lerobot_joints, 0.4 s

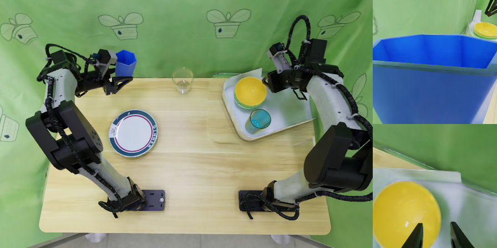R joints -9 100 75 -40 -20 -28, 416 -240 129, 44 28 -85, 41 -91 -8, 30. L joints 26 114 85 -54 69 82, 418 262 175, 46 -82 -35, -87 -49 1, 54. Camera 21 44 830, 31 1 -95, 1 -100 -1
{"right_j1.pos": -9.3, "right_j2.pos": 100.4, "right_j3.pos": 74.9, "right_j4.pos": -39.8, "right_j5.pos": -20.1, "right_j6.pos": -28.1, "right_grip.pos": 32, "left_j1.pos": 26.4, "left_j2.pos": 114.1, "left_j3.pos": 85.4, "left_j4.pos": -54.0, "left_j5.pos": 69.4, "left_j6.pos": 81.6, "left_grip.pos": 58}

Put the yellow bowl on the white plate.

{"right_j1.pos": -9.6, "right_j2.pos": 102.0, "right_j3.pos": 72.4, "right_j4.pos": -35.9, "right_j5.pos": -20.8, "right_j6.pos": -28.3, "right_grip.pos": 31, "left_j1.pos": 26.4, "left_j2.pos": 114.1, "left_j3.pos": 85.4, "left_j4.pos": -54.0, "left_j5.pos": 69.4, "left_j6.pos": 81.6, "left_grip.pos": 14}
